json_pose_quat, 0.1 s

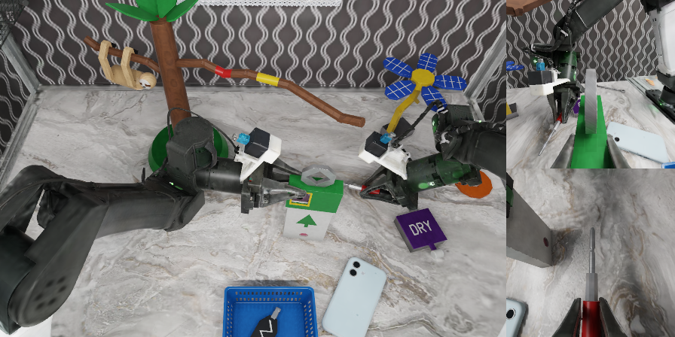R 395 -222 74, 13 71 -69, 94 -30 -13, 18. L 336 -74 183, -13 -99 -4, -99 13 0, 27. Camera 0 4 714, 57 0 -82, 0 -100 1
{"right": {"position": [0.395, -0.222, 0.074], "rotation": [0.276, -0.758, -0.522, -0.278], "gripper": 0.018}, "left": {"position": [0.336, -0.074, 0.183], "rotation": [0.521, 0.475, -0.541, 0.459], "gripper": 0.027}}

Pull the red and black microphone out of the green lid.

{"right": {"position": [0.435, -0.218, 0.055], "rotation": [0.229, -0.780, -0.490, -0.314], "gripper": 0.000}, "left": {"gripper": 0.000}}
